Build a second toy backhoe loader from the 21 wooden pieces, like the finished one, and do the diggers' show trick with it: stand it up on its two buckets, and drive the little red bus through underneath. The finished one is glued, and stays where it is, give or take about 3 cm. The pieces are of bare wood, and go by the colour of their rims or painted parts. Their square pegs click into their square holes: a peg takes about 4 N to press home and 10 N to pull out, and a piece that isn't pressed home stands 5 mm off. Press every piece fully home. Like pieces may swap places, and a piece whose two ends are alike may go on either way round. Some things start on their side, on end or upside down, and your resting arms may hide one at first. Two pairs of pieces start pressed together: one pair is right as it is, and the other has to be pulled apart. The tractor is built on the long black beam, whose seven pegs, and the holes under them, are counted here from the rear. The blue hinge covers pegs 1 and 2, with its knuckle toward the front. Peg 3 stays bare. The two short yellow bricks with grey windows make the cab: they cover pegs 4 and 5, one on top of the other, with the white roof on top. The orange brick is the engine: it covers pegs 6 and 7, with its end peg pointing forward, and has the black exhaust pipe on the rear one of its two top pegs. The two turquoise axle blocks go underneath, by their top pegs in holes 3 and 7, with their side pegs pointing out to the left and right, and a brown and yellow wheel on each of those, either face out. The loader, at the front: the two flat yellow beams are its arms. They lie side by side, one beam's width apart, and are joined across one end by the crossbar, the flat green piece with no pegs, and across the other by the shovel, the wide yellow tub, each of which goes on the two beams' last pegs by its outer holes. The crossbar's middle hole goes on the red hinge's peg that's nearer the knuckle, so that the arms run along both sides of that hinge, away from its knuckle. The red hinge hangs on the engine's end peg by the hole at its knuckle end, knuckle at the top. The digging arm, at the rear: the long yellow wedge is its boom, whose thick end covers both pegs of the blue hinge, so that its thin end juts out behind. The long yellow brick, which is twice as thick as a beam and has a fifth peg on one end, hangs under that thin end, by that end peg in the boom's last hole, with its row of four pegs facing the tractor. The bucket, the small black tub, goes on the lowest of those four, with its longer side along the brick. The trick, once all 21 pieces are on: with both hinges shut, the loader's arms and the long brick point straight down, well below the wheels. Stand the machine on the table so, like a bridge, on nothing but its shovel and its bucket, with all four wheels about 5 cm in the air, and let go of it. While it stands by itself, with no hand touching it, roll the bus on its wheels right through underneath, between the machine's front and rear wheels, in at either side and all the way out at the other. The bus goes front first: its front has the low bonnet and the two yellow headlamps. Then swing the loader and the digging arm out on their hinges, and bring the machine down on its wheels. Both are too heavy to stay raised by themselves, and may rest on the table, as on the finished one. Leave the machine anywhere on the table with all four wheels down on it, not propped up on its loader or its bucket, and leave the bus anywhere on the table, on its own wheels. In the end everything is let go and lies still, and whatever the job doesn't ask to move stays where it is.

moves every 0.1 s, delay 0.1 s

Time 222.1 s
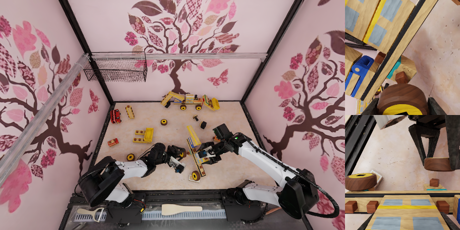C551 R540686327435576496469477592063 L518694338585538536478588457051

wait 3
L505498496502501501490
L510496493505502501490
L509496494504502501490
L509497494506502501490
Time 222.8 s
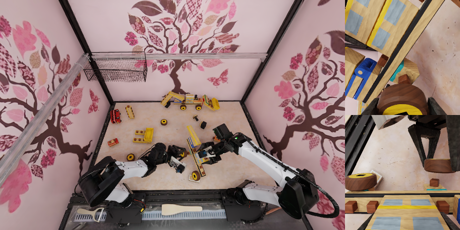C551 R540686327435576496469477592063 L520693336586538535478588458051

L508497496507501502490
L507498496507501502490
L506498500506500502490
L504498504505499501490
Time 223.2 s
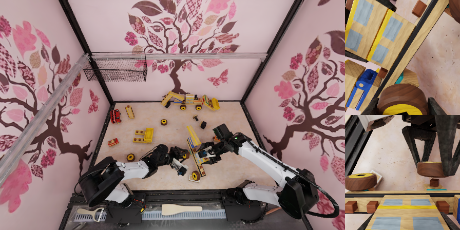C551 R540686327435576496469477592063 L522693335586537534477589461051

L502502504504499501490
L500506502503499502490
L500506500502500502490
L499505501503499502490
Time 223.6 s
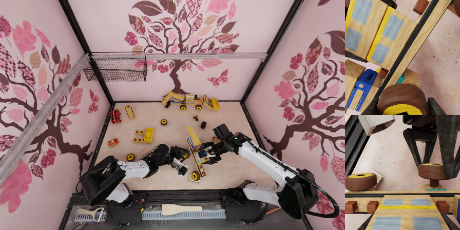C551 R540686327435576496469477592063 L522693336586538535477589461051

L498504502503499502490
L498504503503499502490
L498503502503499502490
L499503502502499502490
L499503502
L499503502
L499503502
L499503502
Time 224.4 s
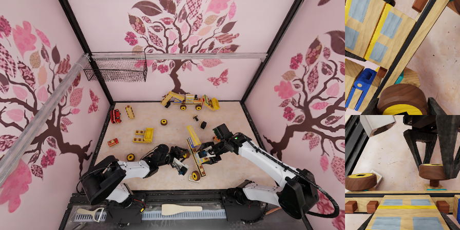C551 R540686327435576496469477592063 L522694336585538536476589462051

L499502502
hold
hold
hold
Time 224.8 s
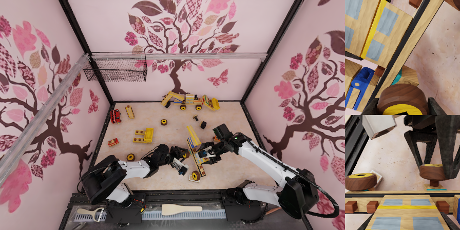C551 R540686327435576496469477592063 L522694337585539537475590463051

hold
L500500499
hold
L500501499
hold
L501501499
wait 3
L502500499
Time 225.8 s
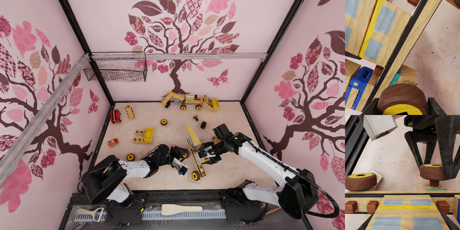C551 R540686327435576496469477592063 L522695337584539537475590463051

L502500499500501499490
L502500499
hold
L501499499
L502499499
